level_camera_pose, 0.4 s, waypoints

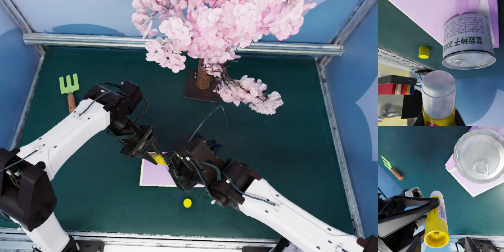R -41 665 192, -57 74 35, 37 62 -69, 44. L -80 702 219, 59 71 -39, 53 2 85, 24. Camera 843, 2 91 41, 100 -2 0
R490666298443574535537562431044 L480676305559571461553502585024

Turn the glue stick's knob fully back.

R487668300441572536536564432044 L480676305559571461553502585000
